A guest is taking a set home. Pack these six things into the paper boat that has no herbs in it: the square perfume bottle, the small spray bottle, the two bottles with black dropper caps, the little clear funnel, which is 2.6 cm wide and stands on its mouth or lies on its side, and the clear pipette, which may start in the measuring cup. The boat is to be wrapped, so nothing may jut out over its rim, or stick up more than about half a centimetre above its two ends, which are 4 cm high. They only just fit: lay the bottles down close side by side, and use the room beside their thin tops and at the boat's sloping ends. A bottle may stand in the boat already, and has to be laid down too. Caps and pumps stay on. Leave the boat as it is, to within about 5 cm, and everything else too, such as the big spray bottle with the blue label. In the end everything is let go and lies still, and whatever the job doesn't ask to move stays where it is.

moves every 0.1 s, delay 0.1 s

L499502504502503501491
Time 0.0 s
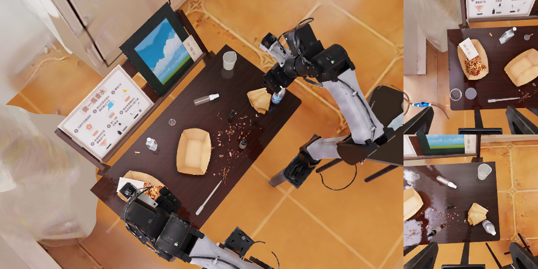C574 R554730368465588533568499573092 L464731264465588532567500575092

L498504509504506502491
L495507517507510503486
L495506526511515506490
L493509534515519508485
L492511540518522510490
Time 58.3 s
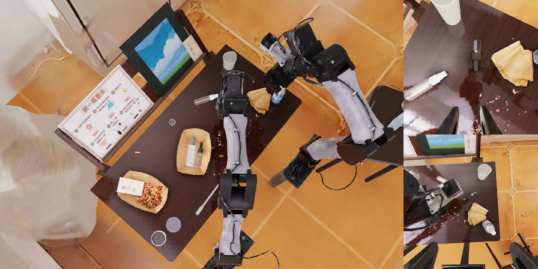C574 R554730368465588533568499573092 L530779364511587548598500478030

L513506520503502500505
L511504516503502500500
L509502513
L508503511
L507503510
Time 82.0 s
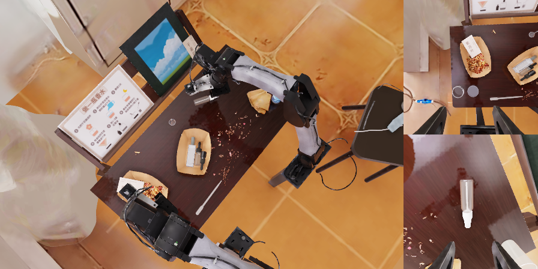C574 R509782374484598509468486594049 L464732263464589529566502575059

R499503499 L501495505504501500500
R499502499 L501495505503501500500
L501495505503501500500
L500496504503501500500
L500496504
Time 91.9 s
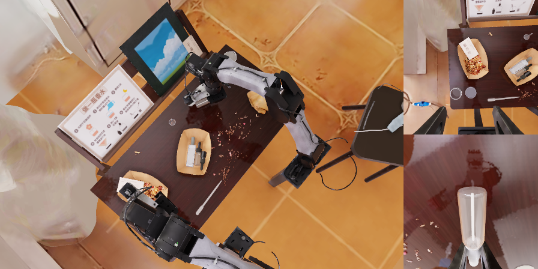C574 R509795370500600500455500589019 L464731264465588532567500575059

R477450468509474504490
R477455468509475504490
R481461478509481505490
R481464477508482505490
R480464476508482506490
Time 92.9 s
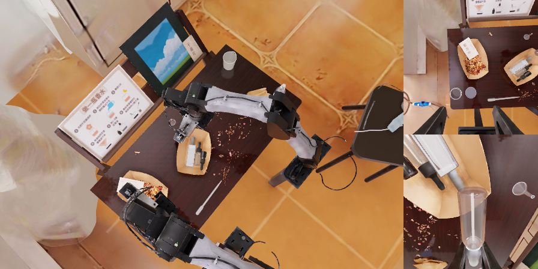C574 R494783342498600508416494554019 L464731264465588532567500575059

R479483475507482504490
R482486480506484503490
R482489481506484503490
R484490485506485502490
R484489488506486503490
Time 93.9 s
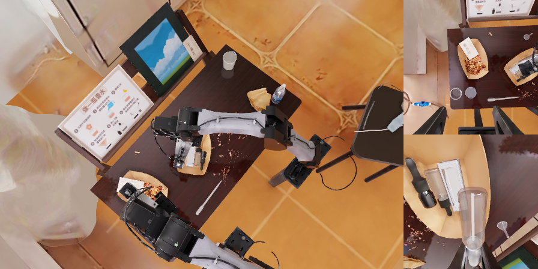C574 R487783326496599512403493523019 L464731264465588532567500575059

R488490496504491504490
R487490496504491505490
R486489496505490505490
R486488498504492506490
R487488499504494506490
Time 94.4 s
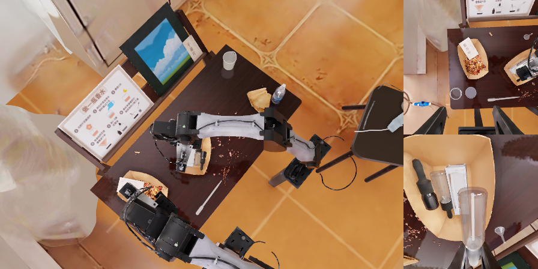C574 R487783324496599513401494513019 L464731264465588532567500575059

R487488501503496506490
R487489501503497506490
R487489501503498506490
R487488501503498507490
R487488501503498507490
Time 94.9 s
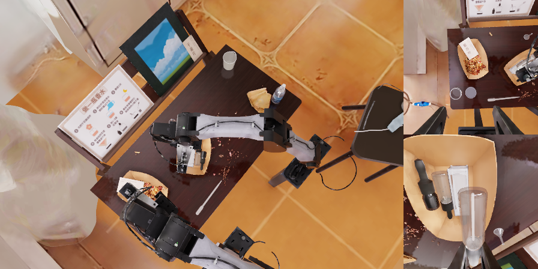C574 R487784324497599514401495511019 L464731264465588532567499575059

R487487501503498507490
R487487501503498507490
R487487501503498507490
R487487501503498507490
R487487501503498507490
R487488501502498506490
R490489501501499506490
R493492501501499504490
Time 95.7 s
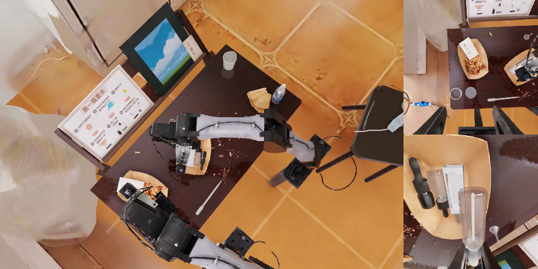C574 R485782324493599516401492509019 L464731264465588532567499575059

R497495500
R498496500
R498496500
R498496500
R498496500
R498496500
R499496500
R499496500
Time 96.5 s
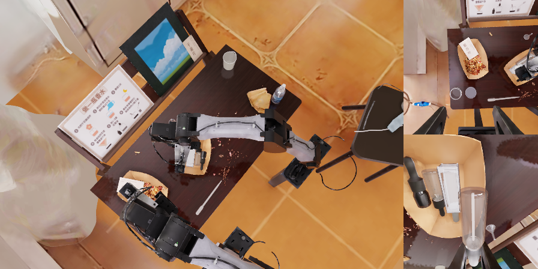C574 R483782324492598516401490509019 L464731264465588532567499575059

R500496500
R500496500
R499502499500500500490
R499507497500499498490
R499515497500499496490
R500521497500499495490
R501525498499499494490
R501524499499500494490
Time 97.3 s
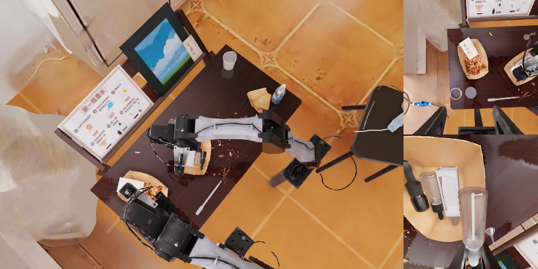C574 R483784323493598516401492507019 L464731264465588532567499575059

R501518499500500495490
R501517499500500496490
R501514499500500496490
R501514499499500496490
R501513500499500496490
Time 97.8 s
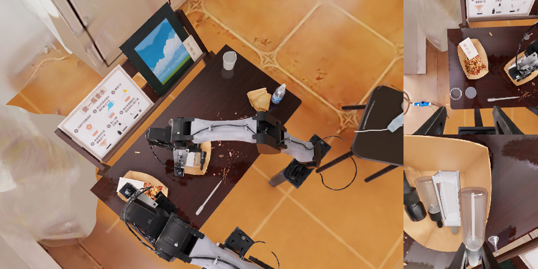C574 R483789323497599516400495507019 L464731264465588532567499575059

R502513500499500496490
R502512500499500496490
R502511500499500497490
R503511500499500497490
R503510500499500497490
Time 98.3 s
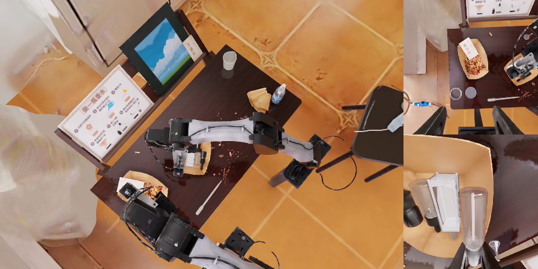C574 R483791323498599516400497507019 L464731264465588532567499575059

R503509500499501497490
R504509500499501497490
R504509500499501497490
R504509500499501497490
R504509500499501497490
R504509500499501497490
R504509500500501497490
R503507500
R503504500
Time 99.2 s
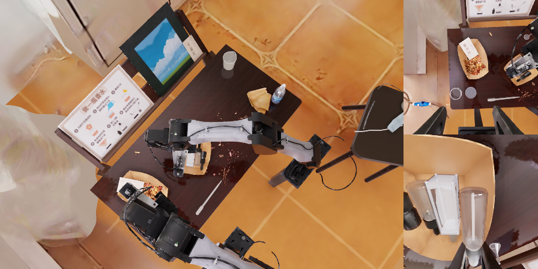C574 R483793323499599516400498507019 L464731264465588532567499575059

R503503500
R503503500
R503503500
R503503500
R503503500
R503503500
R503503500
R503503500
R503503500
R503502500
R503502500
R502502500
R502502500
R502502500
R502501500
R502501500
hold
R502500500500500499520
R502501500500500499520
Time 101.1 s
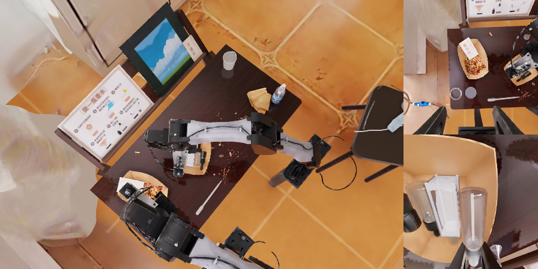C574 R483794323500599516400499507020 L464731264465588532567499575059

R502500500500500499517
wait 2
R502499500
R502499500
R501499500
R501489500500500502500
R501480500500500504500
R501472501497502507500
R500463502494505509500
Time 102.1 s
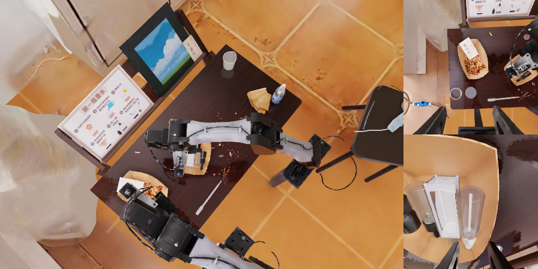C574 R483794323501599516400500507037 L464731264465588532567499575059

R496460507489509511500
R492458512484512514500
R489462522481514514500
R486464526479515515500
R482465529478514516500
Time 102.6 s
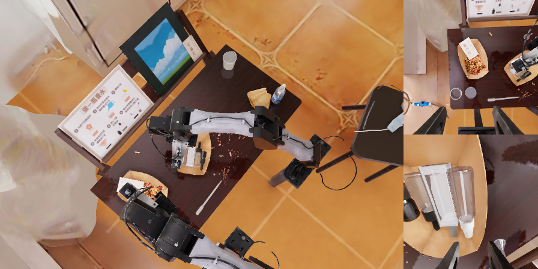C574 R482790329496600505402495519037 L464731264465588532567499575059

R482469529478513515500
R484476530477512513500
R488485528478510510500
R494492517481507507500
R496491512482506506500
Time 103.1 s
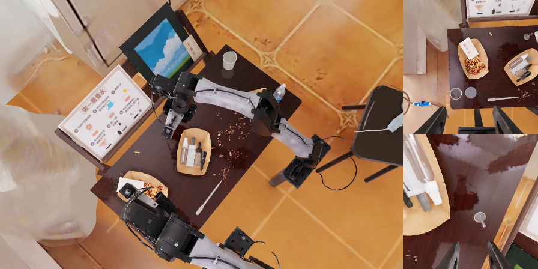C574 R476784345480597487409487539037 L464731264465588532567499575059

R496487508484505507500
R493485509485505508500
R496486508486505508500
R497487506489503506500
R497488503489503506500
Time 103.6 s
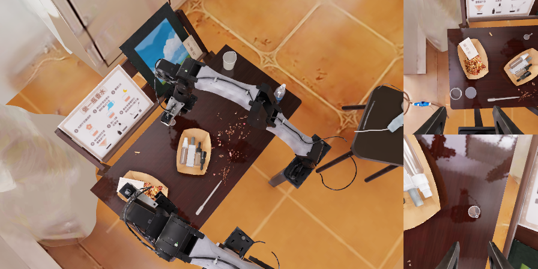C574 R476783352475594475413489547037 L464731264465588532567499575059

R495489502490503506500
R496490502489504506500
R496489506489505507500
R496488505490504507500
R495488504490505507500
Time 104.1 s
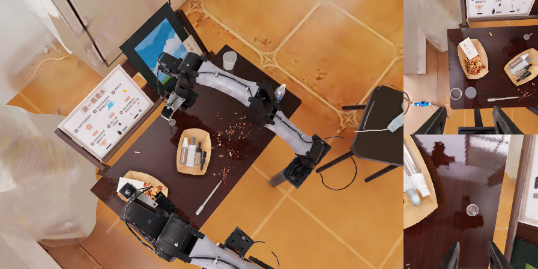C574 R476784354472591469415491552037 L464731264465588532567499575059

R493490502490505507500
R493491500491504507500
R493492500493503506500
R493492500495502506500
R494492500495501506500
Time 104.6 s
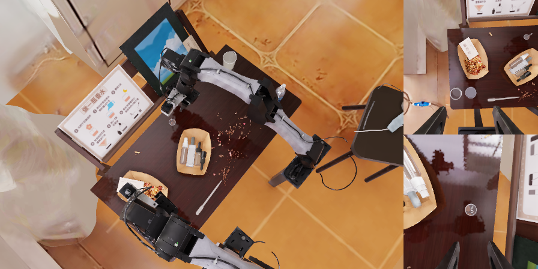C574 R476783355469588465417492556037 L464731264465588532567499575059

R494493500496501506500
R494493500496501505500
R495492500496501505500
R494490501496501506500
R494490501497501506500
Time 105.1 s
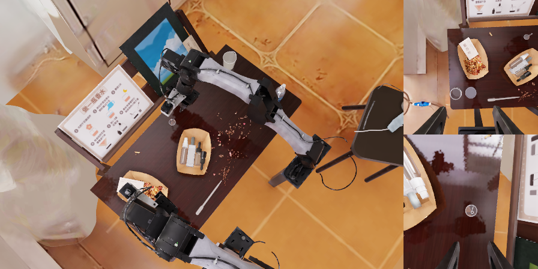C574 R476784355468588465417493556037 L464731264465588532567499575059

R494490501497501506500
R494490501497501506500
R495490501496501505500
R495490501496501505500
R496490501497501505500
R496491501498501504500
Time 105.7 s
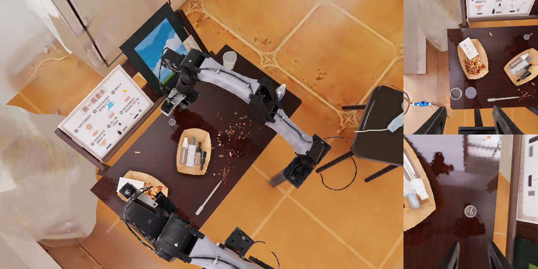C574 R475783355467587464418492556037 L464731264465588532567499575059

R495491500498500504500
R496491500498500504500
R496491500498500504500
R496491500498500504500
R496491500498500504500
R496491500498500504500
R496492501498500504500
R496492502499500503500
R497494502
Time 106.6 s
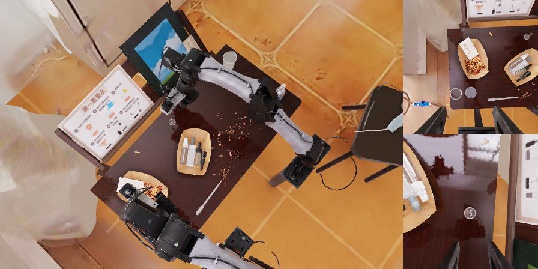C574 R475782355465586462418492557037 L464731264465588532567499575059

R499497500
R502502498
R502503498
R502503498
R500510493498499498500
R498517489498498496500
R495527484497497495500
R493534482496497494500
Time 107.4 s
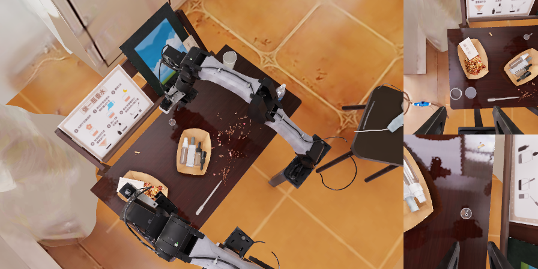C574 R474782355464585462418491557037 L464731264465588532567499575059

R491533480497496494500
R491523482498496497500
R491514486499497499500
R493509489500498499500
R493509490
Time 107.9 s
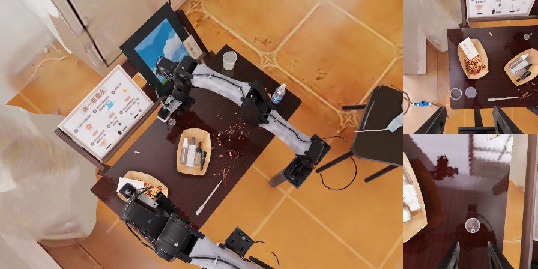C574 R472792351471586458416498554037 L464731264465588532567499575059

R493511490499498499500
R494511489
R494512490499497499500
R496510489
R496509489
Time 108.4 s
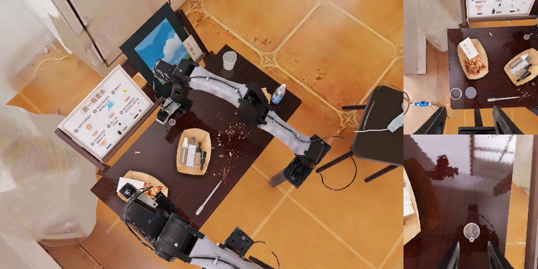C574 R471796349472586457415499553037 L464731264465588532567499575059

R497507489
R497506490
R498506491
R499506491
R499507491
R499507491
R499507491
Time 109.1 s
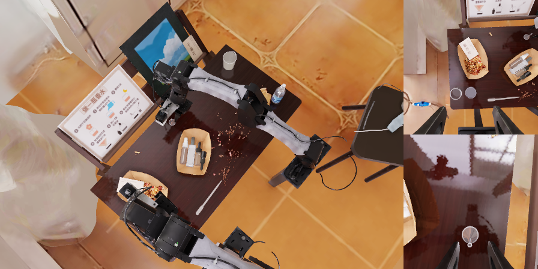C574 R470796349472586457415498553037 L464731264465588532567499575059

R500506491
R500506491
R500506491
R500506491
R500506491
R500505492
R500504493
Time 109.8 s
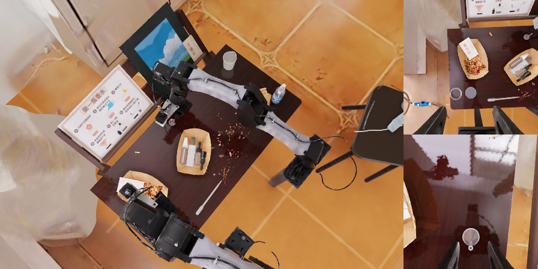C574 R470797348472586457415499552037 L464731264465588532567499575059

R500504494
R500504495
R500504495
R500504495
R500503494
R500504495
R500504495
R500503495
R500503495
R500503495
R500503495
R500504495
R500504495
R500503496
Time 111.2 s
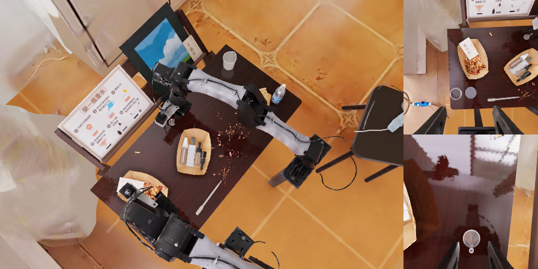C574 R470797347473586457415499552037 L464731264465588532567499575059

R501503497
R501503498
R501503498
R500503498
R500503498
R500503498500500499463
R500503498500500499463
R500503498500500499485
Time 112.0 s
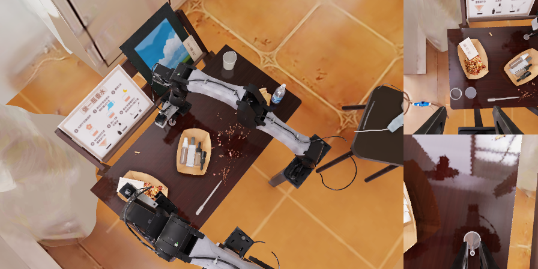C574 R470797347473586457414499552011 L464731264465588532567499575059

R501503499
R501503499
R501503499
R501503499
R501503499
R501503499
R501503499
R501502500
R501502500
R501502500
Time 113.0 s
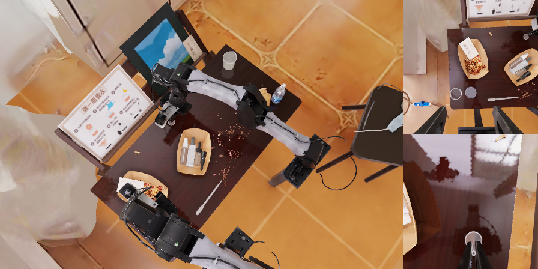C574 R469797346473586456414499552005 L464731264465588532567499575059

R501502500
R501502500
R501502500
R501502500
R501503500
R501502501
R501502501
R501502501
R501502501
R501502501
R501502501
R501502501
R501502501
R501502501
R501502501
R501502501
R501502501
R501502501
R501492501501500500496
R501481501502500502496
R504466499508497501496
R507452498514494500496
R515444492520491499496
R526448486523489497496
